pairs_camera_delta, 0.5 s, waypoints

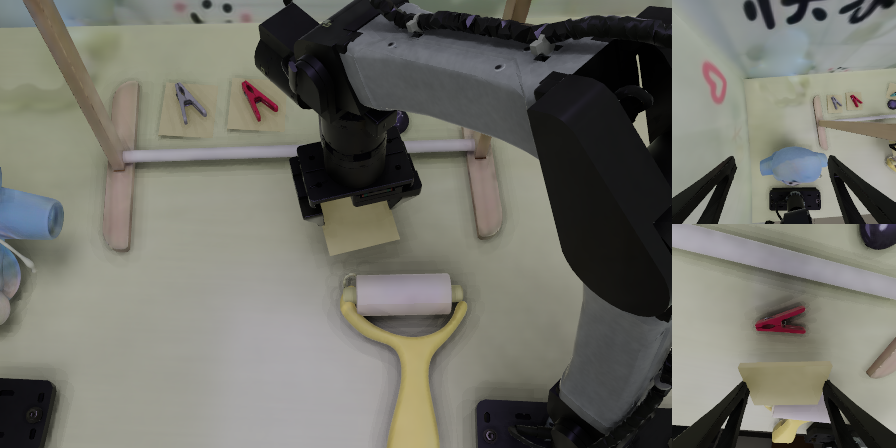R 20 -17 719, 3 47 88, 97 -22 8, 75. L -415 -192 518, 3 -7 100, 100 5 -3, 93. Camera 703, -1 -43 -90

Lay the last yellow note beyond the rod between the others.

R: position x=-5 y=-53 z=-9 rotation rx=+0.1 ry=+11.7 rz=+25.3 grip=-4 | L: position x=+0 y=+0 z=+0
